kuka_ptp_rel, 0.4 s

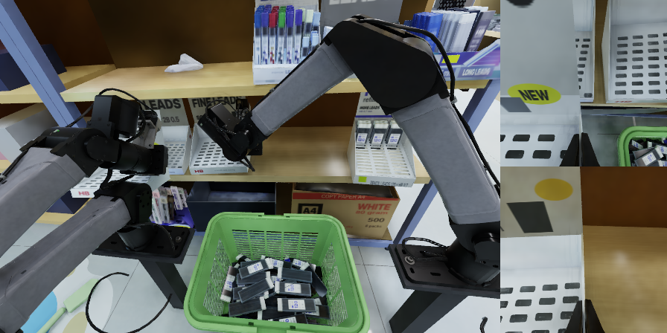R joints 68 128 86 -5 56 42, 318 117 68, 90 3 -43, 4 -100 2, 3. L joints -4 8 18 -52 -6 -4, 170 321 83, 73 6 -68, 7 -100 -2, 3. Camera -244 -1 405, 78 17 -61, 15 -99 -8

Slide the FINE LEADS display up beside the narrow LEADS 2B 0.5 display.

R: PTP_REL {A1 0.04, A2 -0.01, A3 0.04, A4 -0.11, A5 0.04, A6 0.04}
R: GRIP(1.2)
L: PTP_REL {A1 0.43, A2 0.03, A3 0.08, A4 -0.03, A5 0.32, A6 0.28}
L: GRIP(1.1)
